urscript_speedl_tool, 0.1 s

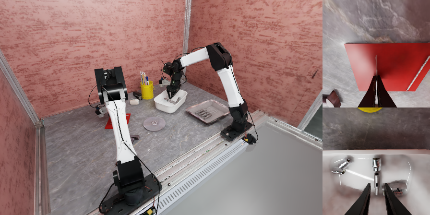R 71 506 910, -16 98 11, 54 0 84, 32. L -247 545 680, 1 100 -2, -2 2 100, 6. Camera 561, 0 55 84, 100 0 0

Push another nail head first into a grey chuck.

speedl(in_tool([0.004, 0.003, -0.012, -0.01, 0.03, 0.00]), a=5) # right
rq_move(167) # right
speedl(in_tool([0.002, 0.010, -0.024, 0.00, 0.00, 0.00]), a=5) # left
rq_move(255) # left
